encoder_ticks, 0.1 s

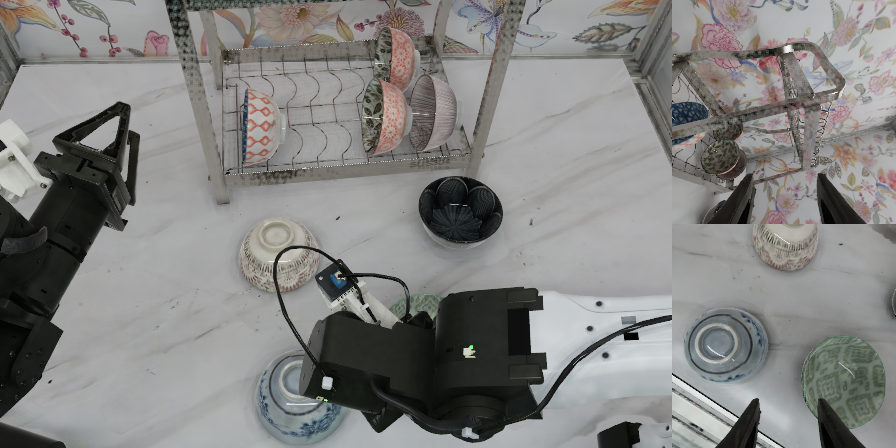R joints 81 76 53 -49 28 39, 121 -49 125, 51 17 -84, 56 -81 17, 42. L joints -17 46 17 37 2 -81, 304 205 281, 94 -32 14, -18 -12 98, 46. Camera -123 -3 708, 58 -1 -81, -1 -100 0
2970,2915,2648,1486,2368,2494,42,1858,2574,2241,2468,2070,1132,46

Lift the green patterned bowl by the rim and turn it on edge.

2964,2899,2626,1439,2368,2501,41,1858,2574,2241,2468,2070,1132,46
